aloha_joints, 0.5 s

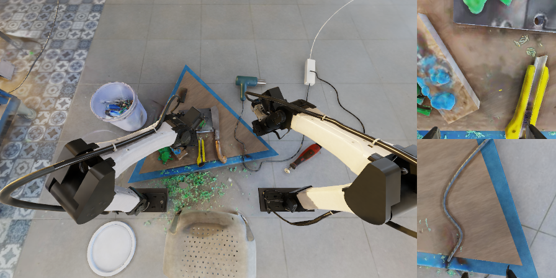R joints 20 95 62 -46 1 0, 307 -197 187, 18 6 -98, 35 -94 0, 27. L joints -39 100 60 -45 -7 -48, 257 133 155, 15 4 -99, 17 -98 -2, 64. Camera 60 30 799, 31 0 -95, 0 -100 0
[-0.674, 1.745, 1.048, -0.792, -0.118, -0.833, 0.70, 0.352, 1.657, 1.080, -0.808, 0.009, 0.001, 0.30]

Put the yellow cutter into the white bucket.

[-0.882, 1.864, 1.039, -0.655, -0.149, -0.921, 0.71, 0.352, 1.657, 1.080, -0.808, 0.009, 0.001, 0.31]
